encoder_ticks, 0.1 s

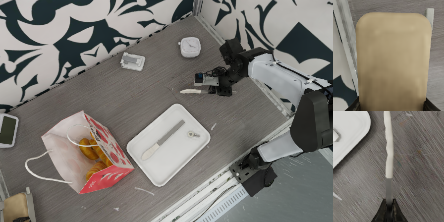R joints -13 96 64 -51 -19 -67, 319 -324 72, 18 28 -94, 82 -57 -1, 8. L joints 41 98 67 -48 14 50, 287 500 74, 30 -7 -95, -18 -98 1, 61. Camera 157 0 756, 27 -17 -95, -55 -83 0
1897,3135,2772,1469,1830,1285,8,2516,3165,2814,1501,2211,2613,61

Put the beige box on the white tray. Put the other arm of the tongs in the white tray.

1974,3125,2780,1456,1830,1283,2,2531,3111,2801,1445,2243,2700,56
